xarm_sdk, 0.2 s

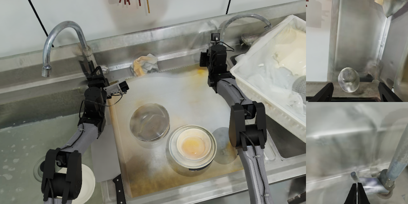R 740 -415 135, 92 -24 -32, -25 -97 1, 4. L 710 63 144, 97 -23 -6, -9 -15 -98, 74. Camera 6 -5 988, 53 -10 -84, -23 -97 -2
right.set_servo_cartesian([739.8, -414.7, 135.1, 177.7, -71.4, -12.6])
right.set_gripper_position(32)
left.set_servo_cartesian([710.0, 62.9, 144.2, -93.3, -9.8, -102.5])
left.set_gripper_position(681)

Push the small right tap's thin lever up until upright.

right.set_servo_cartesian([744.6, -415.1, 138.8, 178.6, -73.4, -13.4])
right.set_gripper_position(34)
left.set_servo_cartesian([720.8, 53.3, 163.8, -93.1, -9.8, -103.1])
left.set_gripper_position(695)
